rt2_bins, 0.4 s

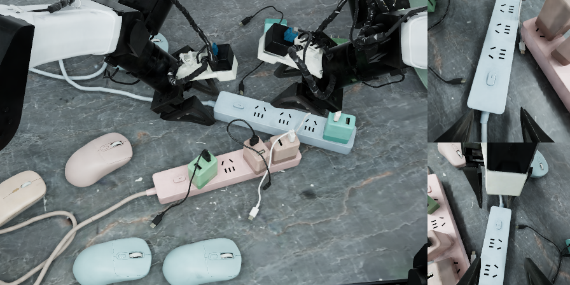R 328 -153 97, 24 67 -71, 97 -24 11, 47. L 350 -45 31, -17 -68 -71, -97 22 1, 57. Camera -119 -12 724, 50 -4 -87, -9 -100 0

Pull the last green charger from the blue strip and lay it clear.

0 128 132 125 132 135 129 119 129 127 127 127 127 128 97
